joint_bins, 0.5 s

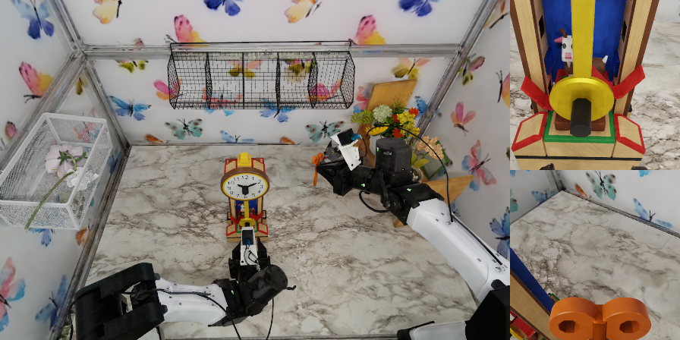R joints 11 80 67 -13 -33 -2, 386 -111 279, 60 71 -38, 69 -69 -21, 7. L joints -68 89 31 19 -62 -39, 262 73 118, 96 1 -28, 2 -100 6, 40. Camera -120 62 867, 65 0 -76, -1 -100 0

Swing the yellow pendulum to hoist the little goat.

127 126 124 130 127 128 0 128 132 124 137 128 128 109
